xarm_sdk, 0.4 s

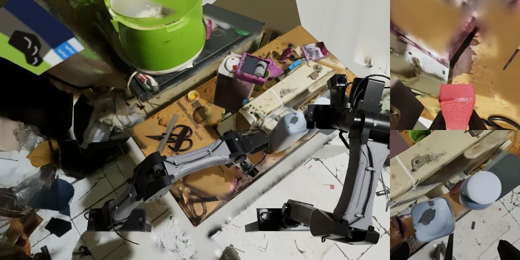R 277 -354 313, 51 0 -86, -1 -100 0, 92. L 238 -101 90, 35 -3 -94, -67 69 -27, 25. Camera -74 31 1054, 38 -1 -93, 0 -100 1
right.set_servo_cartesian([277.1, -354.4, 313.4, -179.8, -30.8, -0.8])
right.set_gripper_position(850)
left.set_servo_cartesian([237.9, -101.2, 90.4, -163.7, 12.9, -132.3])
left.set_gripper_position(231)

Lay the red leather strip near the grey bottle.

right.set_servo_cartesian([277.1, -354.4, 313.6, -179.8, -30.8, -0.7])
left.set_servo_cartesian([200.8, -185.4, 58.7, -158.1, 18.1, -137.2])
left.set_gripper_position(0)
